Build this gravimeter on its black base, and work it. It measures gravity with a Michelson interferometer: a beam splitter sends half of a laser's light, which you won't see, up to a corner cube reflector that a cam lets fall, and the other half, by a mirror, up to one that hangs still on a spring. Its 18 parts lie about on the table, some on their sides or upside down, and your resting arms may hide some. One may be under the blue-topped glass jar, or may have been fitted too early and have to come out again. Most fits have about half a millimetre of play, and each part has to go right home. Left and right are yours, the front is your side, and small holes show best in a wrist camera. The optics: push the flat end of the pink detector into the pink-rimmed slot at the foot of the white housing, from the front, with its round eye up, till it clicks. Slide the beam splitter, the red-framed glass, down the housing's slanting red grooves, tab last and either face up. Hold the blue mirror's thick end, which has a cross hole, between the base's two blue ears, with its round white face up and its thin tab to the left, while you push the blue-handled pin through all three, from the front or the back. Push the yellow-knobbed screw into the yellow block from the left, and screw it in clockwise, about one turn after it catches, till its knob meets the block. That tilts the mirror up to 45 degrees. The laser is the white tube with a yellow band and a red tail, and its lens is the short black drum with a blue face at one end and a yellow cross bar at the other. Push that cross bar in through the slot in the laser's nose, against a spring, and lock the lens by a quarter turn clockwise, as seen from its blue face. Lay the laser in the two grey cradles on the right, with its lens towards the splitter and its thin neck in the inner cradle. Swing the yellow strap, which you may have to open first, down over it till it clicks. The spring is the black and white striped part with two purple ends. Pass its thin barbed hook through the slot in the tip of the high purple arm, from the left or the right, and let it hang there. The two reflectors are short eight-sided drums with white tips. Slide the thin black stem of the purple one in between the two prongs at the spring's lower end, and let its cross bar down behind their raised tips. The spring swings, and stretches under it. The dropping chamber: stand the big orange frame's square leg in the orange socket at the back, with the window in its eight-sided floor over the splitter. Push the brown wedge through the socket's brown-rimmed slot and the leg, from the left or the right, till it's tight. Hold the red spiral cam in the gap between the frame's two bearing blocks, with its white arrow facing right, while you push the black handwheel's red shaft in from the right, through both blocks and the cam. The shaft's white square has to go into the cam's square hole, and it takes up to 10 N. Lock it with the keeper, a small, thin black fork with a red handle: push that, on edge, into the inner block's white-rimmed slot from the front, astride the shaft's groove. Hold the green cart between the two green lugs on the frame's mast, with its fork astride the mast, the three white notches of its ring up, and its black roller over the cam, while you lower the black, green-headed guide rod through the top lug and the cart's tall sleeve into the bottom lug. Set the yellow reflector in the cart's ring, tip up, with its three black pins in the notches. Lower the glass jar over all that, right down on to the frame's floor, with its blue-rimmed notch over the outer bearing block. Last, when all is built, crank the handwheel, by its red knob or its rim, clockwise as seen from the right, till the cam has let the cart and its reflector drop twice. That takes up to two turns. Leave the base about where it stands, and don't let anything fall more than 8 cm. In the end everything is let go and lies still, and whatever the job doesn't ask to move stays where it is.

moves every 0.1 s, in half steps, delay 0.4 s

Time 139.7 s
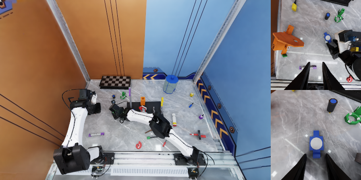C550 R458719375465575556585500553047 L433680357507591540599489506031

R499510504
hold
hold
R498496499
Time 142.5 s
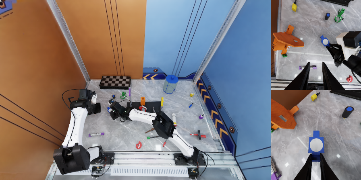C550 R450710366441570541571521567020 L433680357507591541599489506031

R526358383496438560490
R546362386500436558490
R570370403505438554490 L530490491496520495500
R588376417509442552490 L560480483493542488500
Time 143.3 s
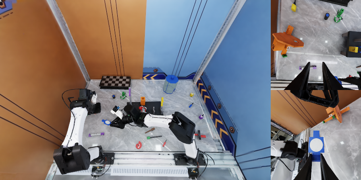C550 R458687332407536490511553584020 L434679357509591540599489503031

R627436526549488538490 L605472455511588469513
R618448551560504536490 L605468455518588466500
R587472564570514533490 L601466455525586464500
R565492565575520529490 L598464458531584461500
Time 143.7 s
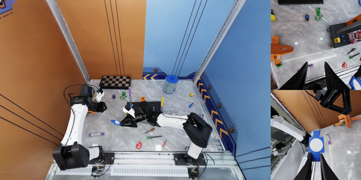C550 R478675328405519475487547587020 L446673356529589535594481471049

R529530529557512519490 L595462460541582458500
R506562499538504509490 L592464461545578455500
R494556491521502502490 L587472460549572456500
R492530494512502501490 L584472465556568456500
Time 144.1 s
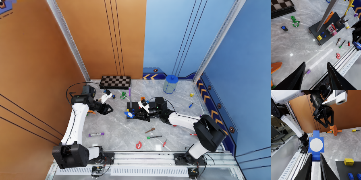C550 R497670339401510486488520597020 L458668351554580527572474435055

R491500496509500504490 L579482469557556461500
R491498496506500502490 L574488473554546466500
R492502497 L572506457537538477500
R493506496 L571520444523534484500
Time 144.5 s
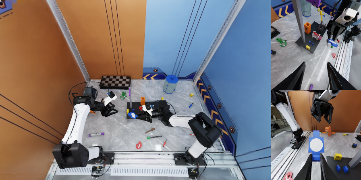C550 R501677341401508491491502600020 L469664348575563520540480411055

R493506496 L550516454512524489500
R496506499 L529506471506514492500
R497504501 L513496487501506491500
R499504502 L509496487498504492500
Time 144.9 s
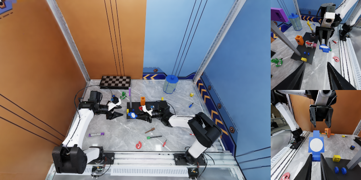C550 R500677341401506491491498600020 L479666344586549514518498402055

R499504502 L508498484496504492500
L509500480494506494500
L507500483494504494500
L503500488495502497500
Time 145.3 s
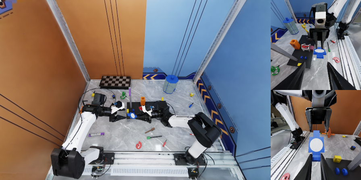C550 R500677341401507491491498600020 L483668341587548511511503401055

L502500489
L502500494
L501502496
hold
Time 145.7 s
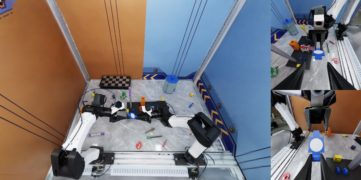C550 R500678341401507491491499600020 L484667340589545510510502401055

hold
hold
hold
hold
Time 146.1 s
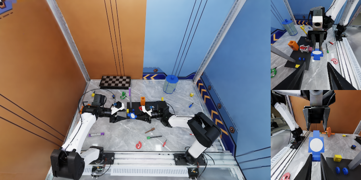C550 R500678341401507491491499600020 L484667339589545509510501401055

L518506512503498499512
L533508520504496498513
L535508526507494497507
L530506530508492498500
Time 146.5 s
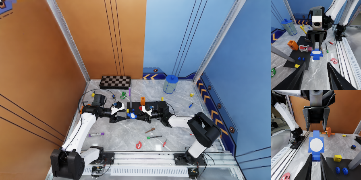C550 R500678341401507491491499600020 L484667339589545509510500401055

L523504530510492499500
L522506525509494501500
L513502523509494501500
L508504520508494503500
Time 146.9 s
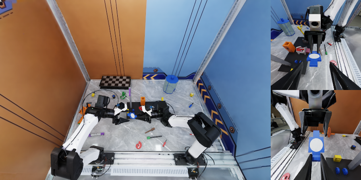C550 R499677341401507491491499600020 L489669338590543506508498400068

L508508517505496503500
L509512511505496503500
L510514509504498505500
L509516511504498505500
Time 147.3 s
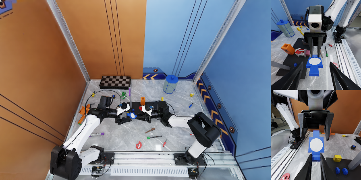C550 R499677341401507491491499600020 L493670339590542506508499400068

L506510516505496503500
L502508518505494503500
L499508519505494503500
L499506519505494503500
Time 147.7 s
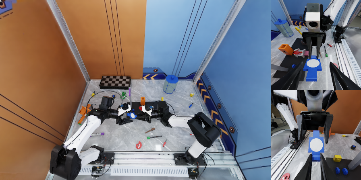C550 R499677341401507491491499600020 L494672338590543505506498400068

L499506519505494503500
L498506518505496503500
L500506514505496503500
L499504512
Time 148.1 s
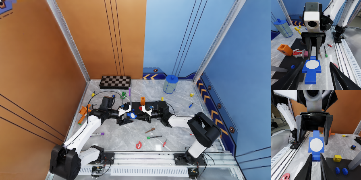C550 R499677341401507491491499600020 L495672338590542505506498400068

L500500507
hold
hold
hold
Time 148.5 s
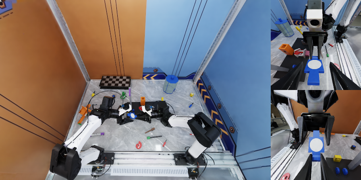C550 R499677341401507491491499600020 L495673339590543507508499400068

hold
L499500497498500499460
L499500497498500499460
L499500497498500499460
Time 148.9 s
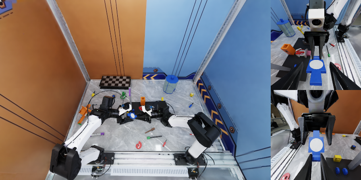C550 R499677341401507491491499600020 L495673340590544508508501400068

L499500497498500499462
L499500497498500499462
L499500497498500499462
hold
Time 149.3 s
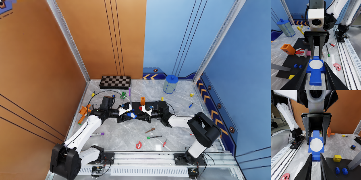C550 R499677341401507491491499600020 L495673340590544508508501400039

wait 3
R500498500502500501514
R500498500502500501509
R500498500502500501507
L500496500
L500494500
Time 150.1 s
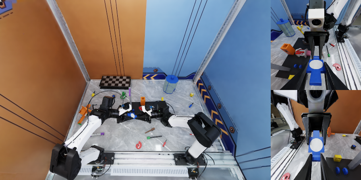C550 R499678341401507491491499600020 L495673340590544508509500400039

L500494500
L503494499
L502494501
L502494501
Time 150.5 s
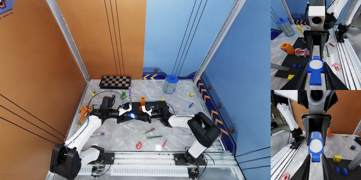C550 R499677341401507491491498600028 L495673340590544508509499400039

R524500504 L501494503
R548500508 L502494501
R568498507 L501494503
R582498504498502499500 L501494503
R586502498478510493500 L489504498498500503490
R585510488458516484500 L479512495494498508490
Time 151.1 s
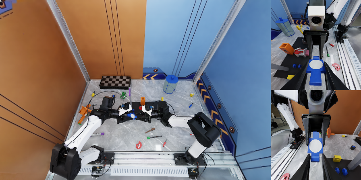C550 R500677341401507491491498600028 L495673340590544507509499400039

R594514489445530482500 L452522485481498514490
R604516493439544480500 L427528480470494516490
R612530498436558481500 L414494527484490502490
R613542504439566480500 L417462569500488486490
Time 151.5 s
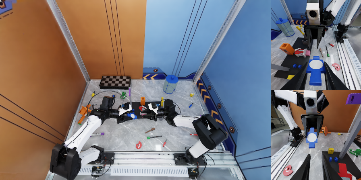C550 R511676345400507497497501600028 L495673339589544507508499400039

R611560510440574481500 L462478602515502481490
R610574516441578480500 L509510612523518484490
R608582519446580480506 L547562592516528494490
R610586523450582481506 L558588578513528499490
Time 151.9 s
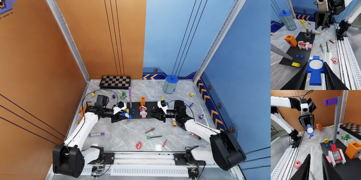C550 R527673345403515517520520596028 L483672343587548511516493401039

R614586524456582480500 L554588549508524503490
R616586525459582479500 L548580532502518504490
R620578526464584478500 L528550519503512502490
R623574525468584479500 L514530512503506502490
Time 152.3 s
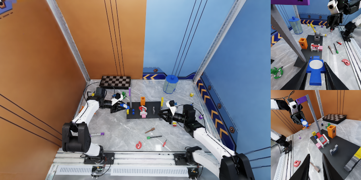C550 R542678348416528547555534576032 L483676361590542509510498401039

R629566524471584478500 L503514507
R631558523476584479500 L501512506
R634548523480584477500 L501514503
R633538525484584477500 L502514501
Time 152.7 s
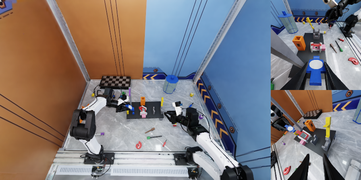C550 R557686353443544569582537544033 L490686365590543500501498400039

R635526528488584475500 L500514500
R636508534494584477500 L500512500
R632494543500584476500 L500510500
R631488550507582476500 L500506500
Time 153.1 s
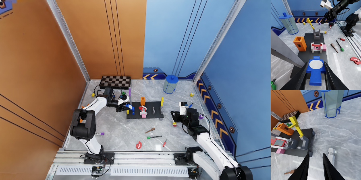C550 R574694357477557579595530506033 L490686366591543500500501400039

R623494557508580477500 L500504500
R623498561513576477500
R610514562511568481500
R600526563510562482500
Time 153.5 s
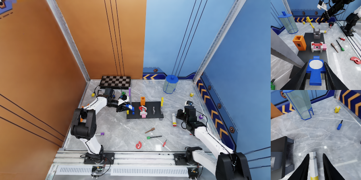C550 R591700363514564575594516469033 L490687366590543500500500400039

R582540550505548486500
R570548540501538488500
R550526519503526492500
R535502509506518494500
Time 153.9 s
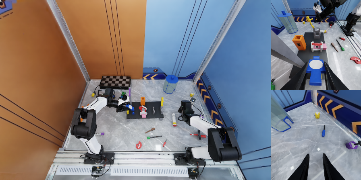C550 R606706373545563564580504440033 L490688366590543500500500400039

R523484501508512496500
R521482502508510496500
R518486498505510496500
R518486498505510496500
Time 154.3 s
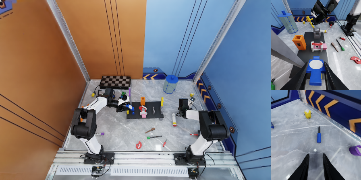C550 R614715379556563554570498429033 L490688366590543500500500400039

R516488498504508498500
R511492498
R504496498
hold
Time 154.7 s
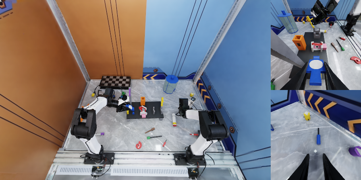C550 R615714379558561554568499427033 L490688366590543500500500400039

hold
hold
hold
hold
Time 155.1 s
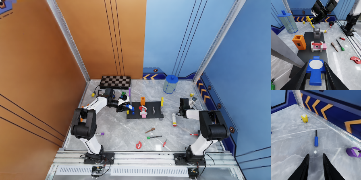C550 R617713379560560553566499425033 L490688366590543500500500400039

R509506516503496499509
R519514530503496499509
R521518533504494498505
R519532532500494500500
R512536525497492501500
R510532524496492502500
R507526519496492502500
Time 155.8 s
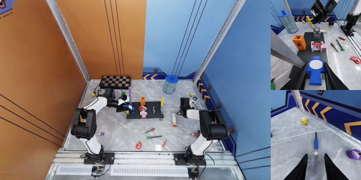C550 R619713381561558554565501424042 L490688366590543500500500400039

R504526515496492502500
R504530512494494501500
R505534511492494502500
R508536510492494502500
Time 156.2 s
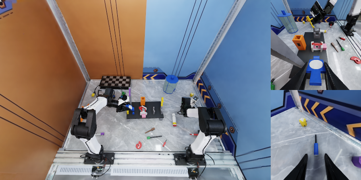C550 R622716384562557554565501424042 L490688366590543500500500400039

R506532509493494503500
R503528507493494503500
R498524506493494503500
R496522507493494503500
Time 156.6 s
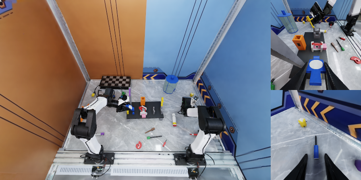C550 R624717385562557554565501424042 L490688366590543500500500400039

R495524504493494503500
R494526501493494503500
R496522499493494503500
R497512501
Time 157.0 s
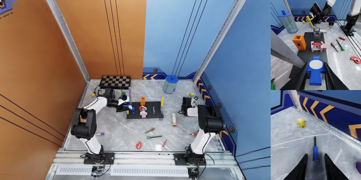C550 R625718385562557553565501424042 L490688366590543500500500400039

R499504502
hold
hold
hold
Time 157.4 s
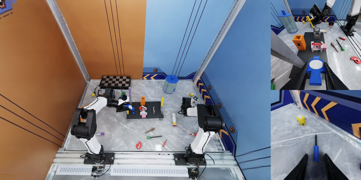C550 R624720386560559553566500425042 L490688366590543500500500400039

hold
hold
R501500498500500500460
R501500498500502500460
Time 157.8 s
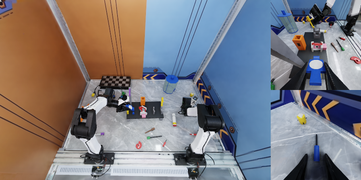C550 R624721386560560553567500426042 L490688366590543500500500400040

R501500498500500500481
R500500500500500500488
R500500500500500500488
R500500500500500500488
hold
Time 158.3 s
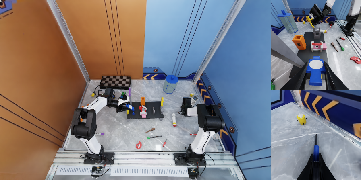C550 R624721386560560553567500426013 L490688366590543500500500400039

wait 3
R499472497 L499512497
R499444497 L499526497
R487434477492506502490 L499538497
R476428457488510504490 L499548494
R452430436483512503490 L499538494
R431438417479512503490 L499522494
R408430411479506498490 L498510496
R400418408482500495490 L499508494
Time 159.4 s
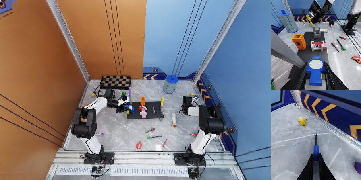C550 R624716385560561552566499425013 L490690366590543500500500400040

R396414408486494488490 L497508493
R398416407488488485490 L498508492
R401426407490482483490 L499506494
R406432410492478480490 L499502497
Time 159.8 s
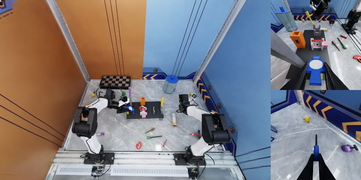C550 R611705377558566548567496426013 L490693366590543500500500400040

R406436417496472478490
R404438423498468477490
R403444430503466478490
R402446434506464480490
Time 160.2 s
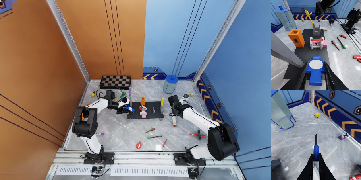C550 R589693367552566554577491437013 L490694365590544500500499400040

R400452437510462482490
R397458442513462485490
R390468445515464488490
R383478448517466490490
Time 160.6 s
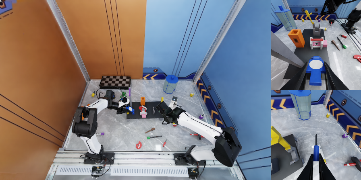C550 R567686357542563565589484458013 L490694365590544500500499400040

R378490449516470494490
R374496451517472500490
R369506455518478510490
R364512459519482518490
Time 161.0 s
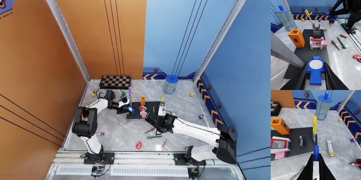C550 R545682348525559577597483482013 L490694365590544500500499400040

R364526469517490526490
R366536480516494530490
R390542498514504529490
R412544513514508526490
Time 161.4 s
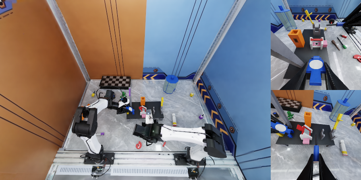C550 R522685339510556582599483500013 L490694365590544500500499400040

R446534526512510518490
R472526534510508509490
R489516541509506504490
R498512549509506501490
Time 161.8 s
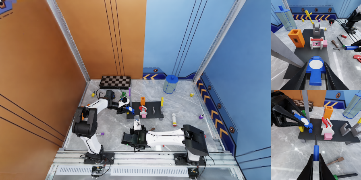C550 R501696336500554584600494504013 L490694365590544500500499400040

R503504536508504498490
R505500518508502496490
R505498503506500494490
R509500501504500493490
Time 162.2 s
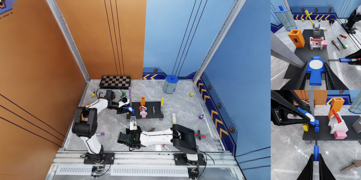C550 R495702340498553585600500502013 L490694365590544500500499400040

R511500498506500492490
R513500499504500491490
R513502499504502491490
R513502499503502492490
